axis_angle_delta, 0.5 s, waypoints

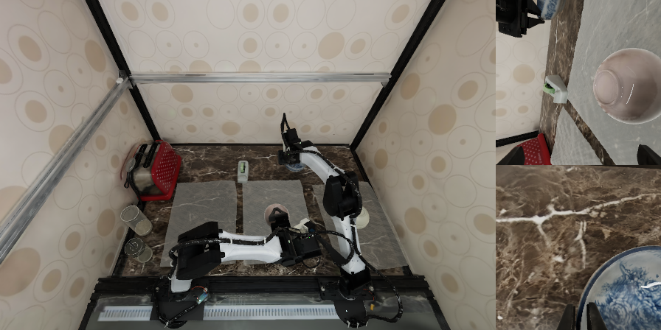R 553 -130 91, 51 7 -86, 7 -100 -3, 8. L 212 -59 137, 88 1 -47, -46 -22 -86, 87. Camera -124 64 881, 63 -1 -77, -1 -100 0

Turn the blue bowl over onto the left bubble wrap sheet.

right position: -5.1 5.3 8.0; rotation: 0.82 0.36 -0.44 39.3; gripper: 0.0
left position: 3.9 2.0 4.5; rotation: -0.88 -0.14 0.45 43.4; gripper: 8.8
